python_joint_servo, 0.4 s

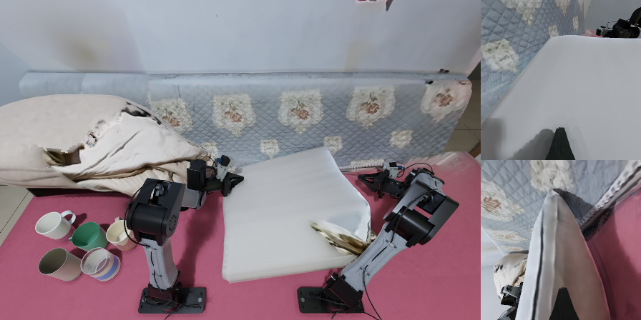R joints -46 126 95 -58 -67 -6, 402 -443 151, 67 63 -39, -19 -36 -91, 0. L joints -11 110 47 41 56 3, 395 33 153, 35 -91 -21, -88 -40 27, 0. Camera -108 38 885, 63 0 -77, 0 -100 0
right.servo_j([-0.802, 2.194, 1.656, -1.008, -1.171, -0.100])
right.gripper.move(0.000)
left.servo_j([-0.184, 1.921, 0.812, 0.715, 0.980, 0.054])
left.gripper.move(0.000)

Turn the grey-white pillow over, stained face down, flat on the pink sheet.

right.servo_j([-0.849, 2.167, 1.640, -1.095, -1.131, -0.191])
left.servo_j([-0.145, 1.665, 0.801, 0.482, 0.981, 0.292])
